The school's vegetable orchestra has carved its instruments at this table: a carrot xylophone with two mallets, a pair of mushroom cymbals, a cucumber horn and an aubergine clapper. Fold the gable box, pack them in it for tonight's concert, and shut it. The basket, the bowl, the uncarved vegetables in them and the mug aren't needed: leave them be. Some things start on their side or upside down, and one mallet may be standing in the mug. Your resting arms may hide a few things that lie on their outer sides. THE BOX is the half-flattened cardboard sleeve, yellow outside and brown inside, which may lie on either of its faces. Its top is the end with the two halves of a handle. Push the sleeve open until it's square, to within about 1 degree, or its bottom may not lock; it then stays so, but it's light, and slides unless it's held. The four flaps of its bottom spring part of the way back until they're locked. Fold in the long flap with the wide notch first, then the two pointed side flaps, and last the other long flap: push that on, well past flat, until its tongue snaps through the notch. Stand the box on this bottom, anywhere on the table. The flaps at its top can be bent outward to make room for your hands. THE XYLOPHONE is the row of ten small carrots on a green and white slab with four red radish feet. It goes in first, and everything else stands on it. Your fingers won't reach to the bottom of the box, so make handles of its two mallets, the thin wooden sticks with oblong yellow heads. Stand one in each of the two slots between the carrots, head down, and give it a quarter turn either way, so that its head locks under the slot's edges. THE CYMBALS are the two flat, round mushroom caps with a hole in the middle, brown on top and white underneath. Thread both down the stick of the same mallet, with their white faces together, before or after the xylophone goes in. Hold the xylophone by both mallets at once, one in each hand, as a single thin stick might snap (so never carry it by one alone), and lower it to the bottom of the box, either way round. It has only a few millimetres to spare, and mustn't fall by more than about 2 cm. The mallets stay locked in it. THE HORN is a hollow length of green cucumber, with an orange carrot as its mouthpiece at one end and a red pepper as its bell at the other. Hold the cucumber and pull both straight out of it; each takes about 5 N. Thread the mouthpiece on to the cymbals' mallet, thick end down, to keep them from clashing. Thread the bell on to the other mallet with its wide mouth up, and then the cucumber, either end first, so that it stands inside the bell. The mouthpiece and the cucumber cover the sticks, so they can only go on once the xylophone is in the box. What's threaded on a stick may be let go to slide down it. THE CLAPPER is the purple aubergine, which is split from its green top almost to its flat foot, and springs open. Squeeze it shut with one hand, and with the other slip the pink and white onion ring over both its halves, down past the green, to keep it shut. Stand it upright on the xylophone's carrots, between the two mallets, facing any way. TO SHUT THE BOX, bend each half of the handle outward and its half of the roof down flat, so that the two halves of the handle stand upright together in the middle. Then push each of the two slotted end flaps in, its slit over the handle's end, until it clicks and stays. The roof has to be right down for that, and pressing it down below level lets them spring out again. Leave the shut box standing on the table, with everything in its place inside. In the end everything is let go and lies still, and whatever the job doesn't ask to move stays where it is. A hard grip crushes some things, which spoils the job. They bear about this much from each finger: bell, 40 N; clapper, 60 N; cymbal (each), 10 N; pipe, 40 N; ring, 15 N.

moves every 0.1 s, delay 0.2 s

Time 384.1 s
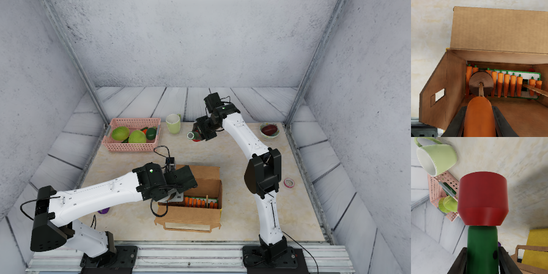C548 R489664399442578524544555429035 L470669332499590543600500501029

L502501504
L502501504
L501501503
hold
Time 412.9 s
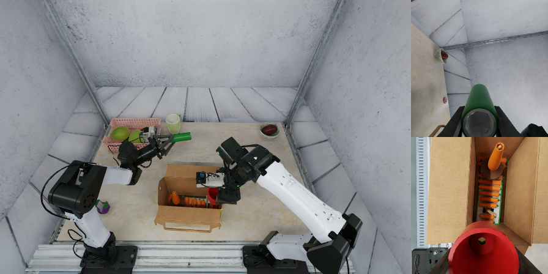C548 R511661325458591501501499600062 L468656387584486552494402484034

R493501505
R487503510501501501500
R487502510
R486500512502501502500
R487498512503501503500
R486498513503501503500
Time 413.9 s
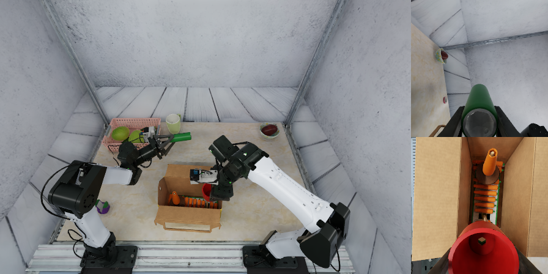C548 R505663330459591501501499600062 L468656387584486552494402484034

R493500506502501502500
R495503504
R497503504
R498504502
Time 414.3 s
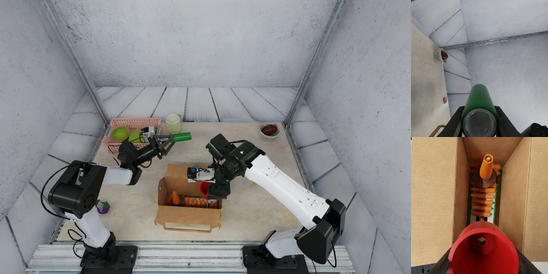C548 R503663331458591502501498600062 L468656387584486552494402484034

R499504501
R499504501
R499503501
R499503500
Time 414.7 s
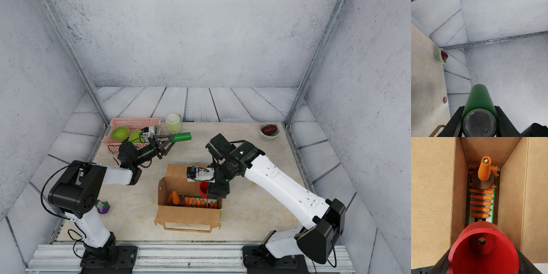C548 R503663332458591503501498600062 L468656387584486552494402484034

R500502500
hold
hold
hold
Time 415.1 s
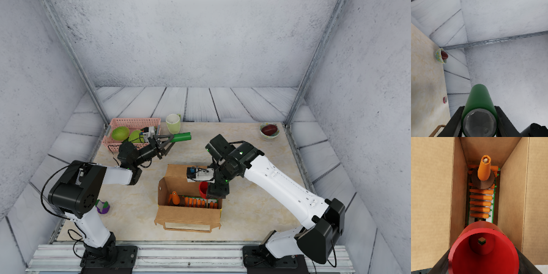C548 R503664332458591503502498600062 L468656387584486552494402484034

hold
R500499500
R499499500
R499502500
R499504500
R500507501
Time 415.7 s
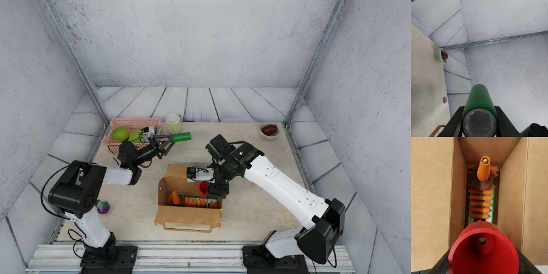C548 R503664332457590503502498600062 L468656387584486552494402484034

R500508502
R500508502
R500507502
R499509503
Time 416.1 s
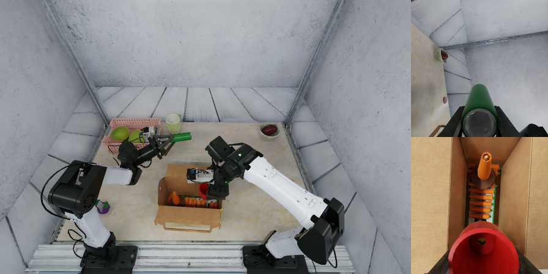C548 R503667332458591502502498600062 L468656387584486552494402484034

R499511503
R499511503
R499507503
R499504503
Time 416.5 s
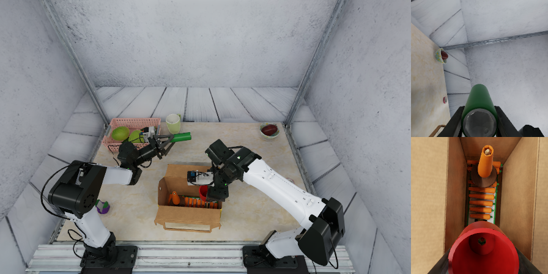C548 R503671332459591502502499600062 L468656387584486552494402484034

R499504503
R499507502
R499508502
R499507502
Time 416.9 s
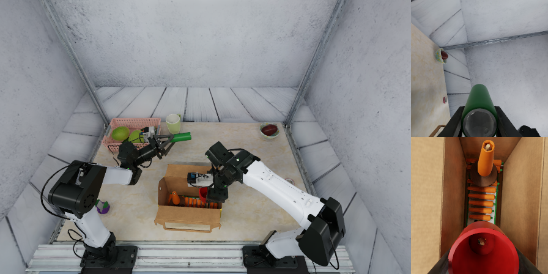C548 R503673332458591502502498600062 L468656387584486552494402484034

R499503503
R499500503
R499499502
hold
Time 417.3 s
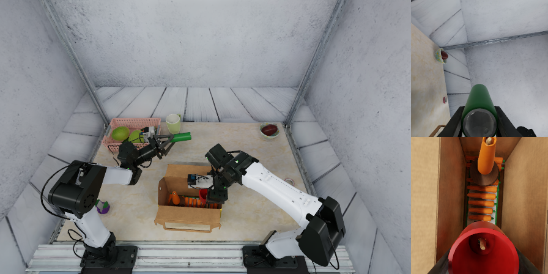C548 R503675332458591503502498600062 L468656387584486552494402484034

hold
hold
R501499501500500501514
R501499500500500501513
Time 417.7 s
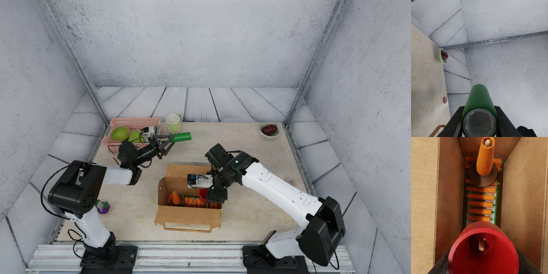C548 R502675332458591503502498600062 L468656387584486552494402484034

R501500500500500500508
hold
R500502499
R500502499
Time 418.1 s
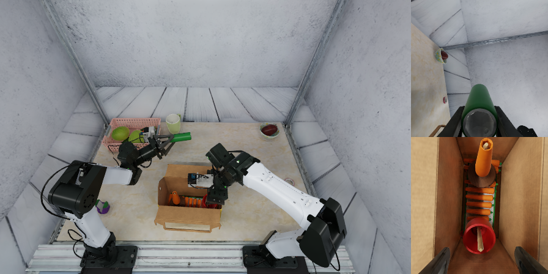C548 R502674333457590504503497600074 L468656387584486552494402484034

R504488499
R507474498
R509460499
R510453498
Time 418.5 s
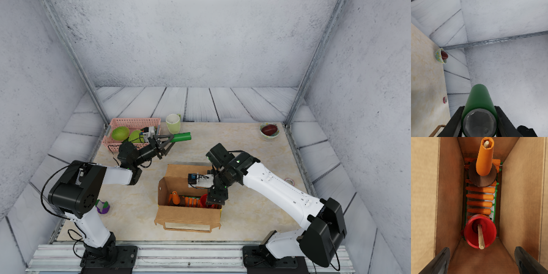C548 R503673333457590504502497600074 L468656387584486552494402484034

R509470495
R507488493496499498500
R505501493495499497500
R503501496496500498500
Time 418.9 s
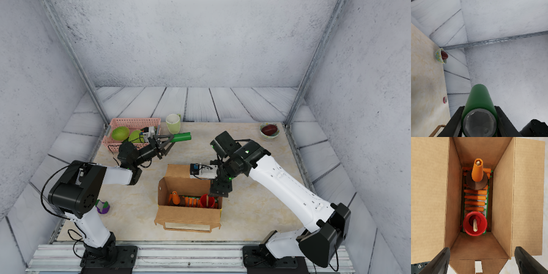C548 R505661333456590506503494600074 L468656387584486552494402484034

R501500498
hold
R499497500
R498497500
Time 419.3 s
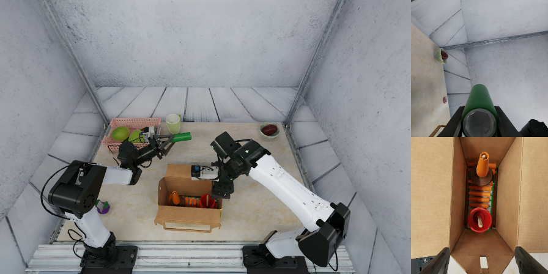C548 R506662332458591503502498600074 L468656387584486552494402484034

R499498500
hold
hold
hold
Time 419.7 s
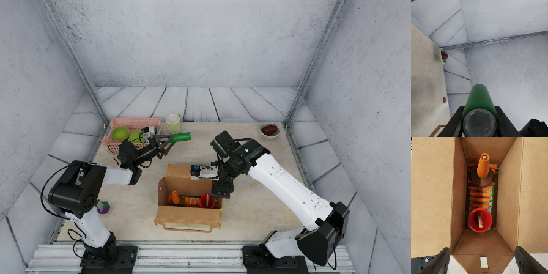C548 R506661332457590503502498600074 L468656387584486552494402484034

R510500501500506500500 L508500487495500503500
R521500501500513500500 L515499475489499507500
R525500500500515500500 L517499471488499509500
R533501497500519499500 L518503470486498514500
R537503498499521498500 L516517474482495519500
R531506499499518497500 L510526484482495517500
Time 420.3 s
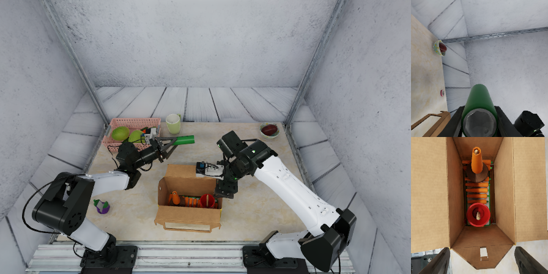C548 R512659333456589508514498599074 L474649376586492550498401488034

R533506499499519496500 L511525482484496521500
R536507500498521496500 L511522482485496524500
R544507500498525496500 L513515476487497527500
R546506499498527496500 L514510470490499529500
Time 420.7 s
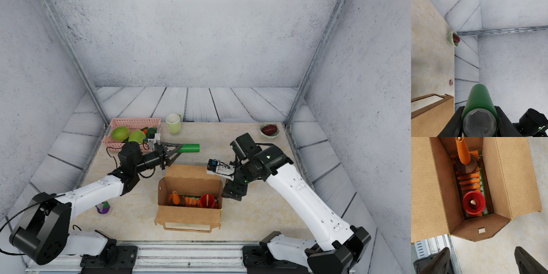C548 R521659333459590515533499594074 L479653369585514551514401504034

R546506497498526496500 L510514471491499531500
R546507497498526496500 L507520472491500533500
R546508497497526496500 L505522472493501534500
R545508497497526496500 L503520473495502534500
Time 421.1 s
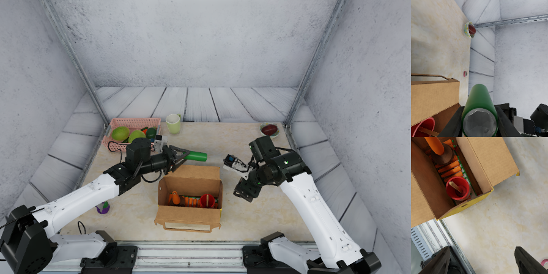C548 R535659334465590526558499582074 L487650357581536546537407508034

R545509498497526497500 L503520474497503535500
R544511498497525497500 L502522476498503535500
R544516502497525497500 L501522476500504536500
R542520505498523497500 L499521477501505535500
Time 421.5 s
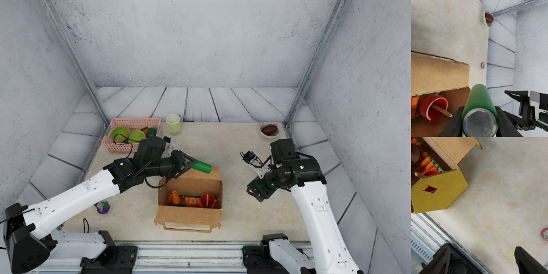C548 R550660334474591533579500561074 L492650347571557541560420506034

R539526511498522497500 L498518479503505533500
R537527516500521497500 L496517481504505532500
R529522516501516497500 L493516487503504527500
R530523519501517497500 L493514489504504526500
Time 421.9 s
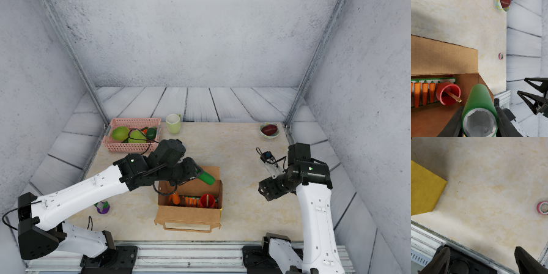C548 R562666336483592535592502540074 L496651339558573537579438499034

R532525522502518496500 L493513488505505526500
R530525520501517496500 L494511490505505523500
R532526521502518496500 L496511487506506524500
R534525522502520496500 L495510488506506525500
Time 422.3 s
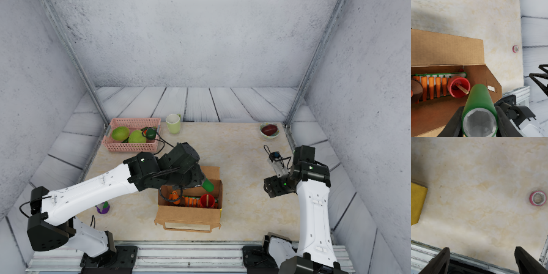C548 R570673340489593536597503524074 L498652333547580537588453491034

R532524520502519496500 L495509490506506524500
R533525521502520496500 L495510489507507524500
R535526522503521496500 L492510489508508525500
R533524519503519496500 L493510490508507524500
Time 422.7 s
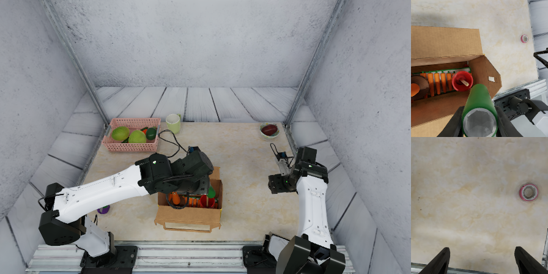C548 R578681346495593537600502507074 L501652329537585538593467482034

R535524520503520496500 L493509490509508524500
R536524522504521496500 L492509491509508525500
R533523520503519496500 L492508492509507524500
R534525519503520496500 L490508497507505519500
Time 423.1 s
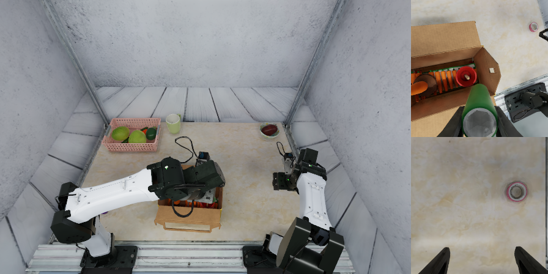C548 R586688351502593538599502489074 L503652323528587540594482472034

R534522519503520496500 L486508502505502516500
R533522517503520496500 L485507505504500513500
R525515512503515496500 L488506506504500511500
R522512510503513495500 L490507506504500510500
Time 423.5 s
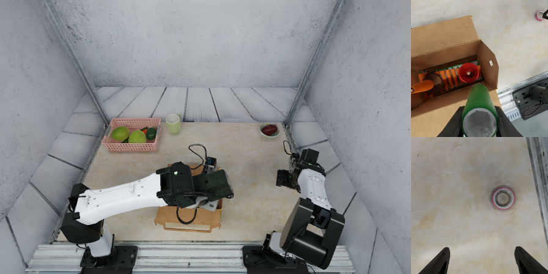C548 R594696356508593537596503472074 L503652321523588542594491467034

R520511508503512495500 L491508506503500509500
R520513507502511496500 L493506504503500508500
R518513504501511497500 L495503503502500505500
R516511503501509497500 L496501502
